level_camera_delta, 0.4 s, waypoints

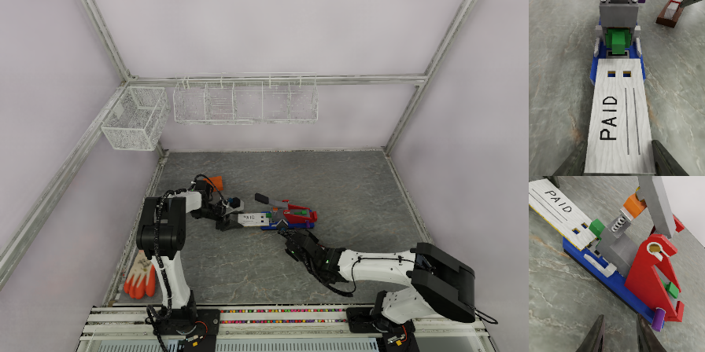R 96 794 379, -23 55 80, 70 -47 53, 30. L -103 838 458, 83 55 3, 4 -1 -100, 56. Camera 881, -1 78 63, 100 1 0

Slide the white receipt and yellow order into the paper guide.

R500500500500500500501 L516501504501499502497
